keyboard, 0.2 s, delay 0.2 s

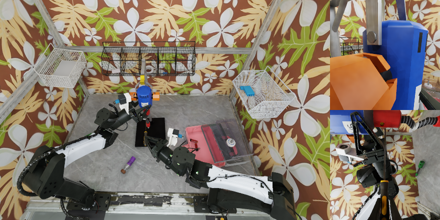R -72 568 313, -75 1 66, 1 100 -1, 12. L -88 519 478, 83 -29 48, 51 1 -86, 62. Camera 871, 0 77 64, 100 0 0

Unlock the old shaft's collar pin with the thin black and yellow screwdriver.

R> d4 r6 w2 q1 j1 x12 L> x12
